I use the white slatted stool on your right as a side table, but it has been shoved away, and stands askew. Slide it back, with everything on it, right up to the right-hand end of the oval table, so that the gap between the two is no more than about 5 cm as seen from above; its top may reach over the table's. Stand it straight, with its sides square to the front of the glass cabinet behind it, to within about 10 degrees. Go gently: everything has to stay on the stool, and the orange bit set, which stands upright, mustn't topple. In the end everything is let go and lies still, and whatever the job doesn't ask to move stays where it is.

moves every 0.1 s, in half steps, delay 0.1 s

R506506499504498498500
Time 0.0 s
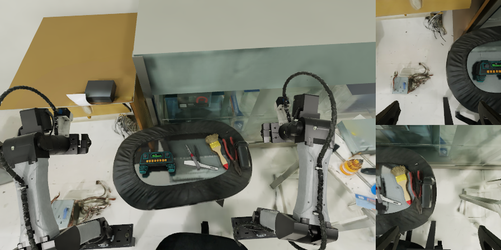C559 R579672343497588547600499507093 L403670332497588548600502504093

R512510499508496497500
R526520497517492492500
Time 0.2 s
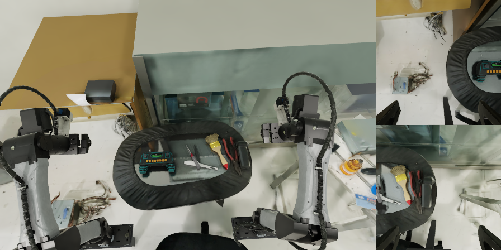C559 R579675343497589545600499507093 L403670332497588548600502504093

R536518500529488486500
R545520503536484481500
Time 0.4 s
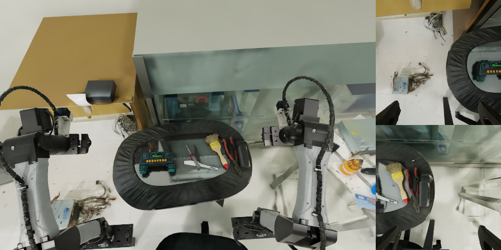C559 R582679341499588547600497507093 L403670332497588548600502504093

R550516510539480477500
R555518517541478473500
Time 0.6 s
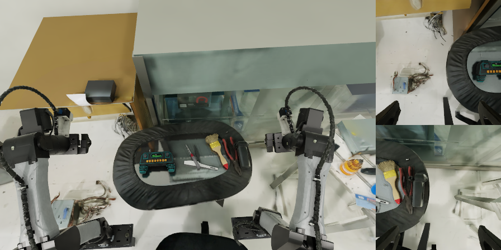C559 R586682339502585553599493509093 L403670332497588548600502504093

R557516521543476471500
R557512521542474467500
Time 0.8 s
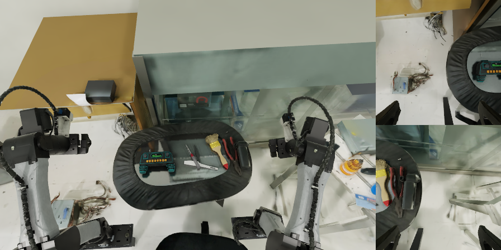C559 R591687338505581558599487511093 L403670332497588548600502504093

R557508521544474464500
R557504521543474460500
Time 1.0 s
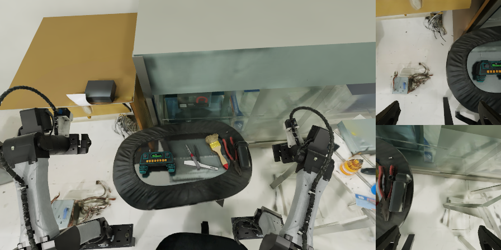C559 R597691337508577564597480512093 L403670332497588548600502504093

R557504519541474457500
R557500519541474453500
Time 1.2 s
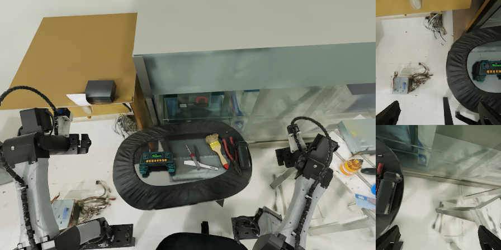C559 R601695337512571569595472513093 L403670332497588548600502504093

R557498517540474451500
R556496515538476447500
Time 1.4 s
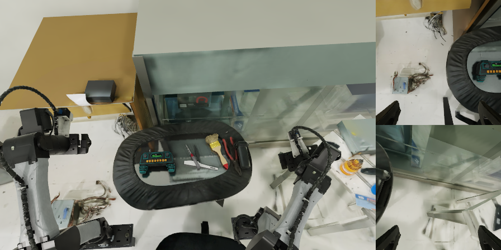C559 R606699336515566574592463514093 L403670332497588548600502504093

R556492515537476443500
R554490514535478441500
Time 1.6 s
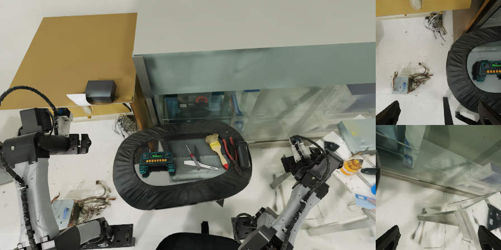C559 R611702336519559578587453514093 L403670332497588548600502504093

R556488509535478437500
R555486507532480436500
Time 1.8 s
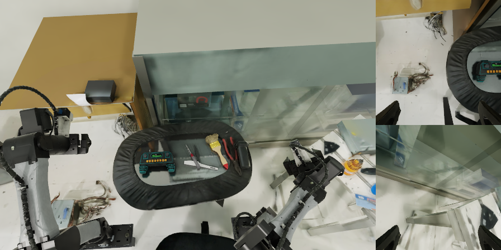C559 R615705335523553582581443514093 L403670332497588548600502504093

R555486505530480434500
R551486504526482432500
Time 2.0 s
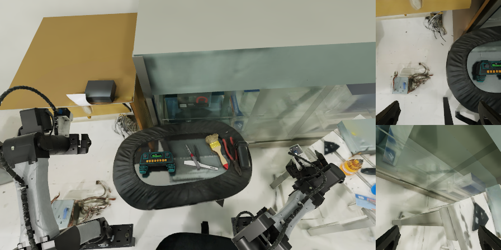C559 R620708334527545585573433512093 L403670332497588548600502504093

R550488500524484431500
R548484496523484427500
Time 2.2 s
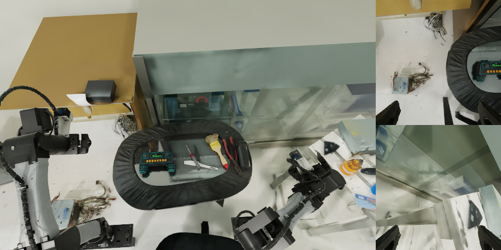C559 R624711333531539587564424511093 L403670332497588548600502504093

R547484492521486425500
R530470498516488438500
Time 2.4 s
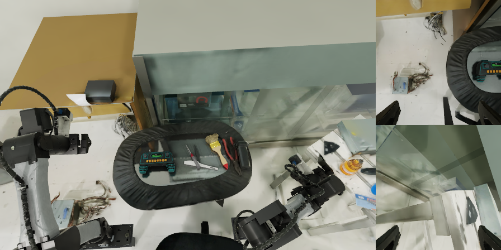C559 R628715331534532588555417510093 L403670332497588548600502504093

R524464499515488438500
R522460497515488438500
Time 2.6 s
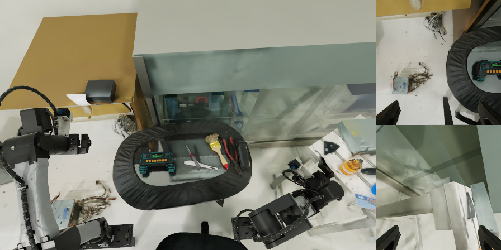C559 R629714331536526590544411508093 L403670332497588548600502504093

R523480489512492446500
R517484490508492451500
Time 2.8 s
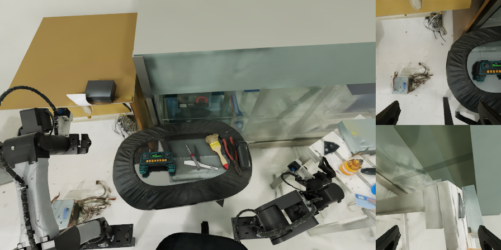C559 R632716330537522590536407508093 L403670332497588548600502504093

R513472492508492451500
R511470495509494455500
